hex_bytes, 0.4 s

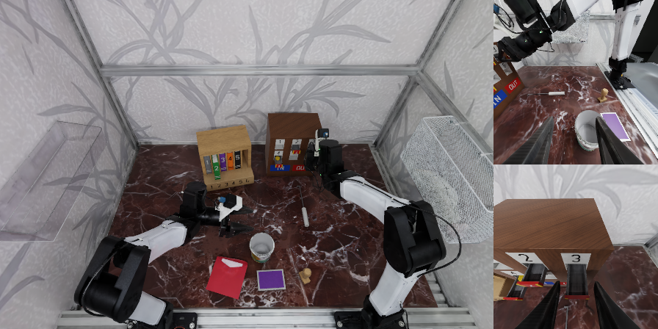R 251 705 644, -3 45 89, 100 1 2, 49. L 7 717 377, 98 19 1, 1 0 -100, 57. Camera 889, 0 77 64, 100 0 0

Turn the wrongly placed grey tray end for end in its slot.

8047FF8077FF80A7FAFFF80080080080080080064A
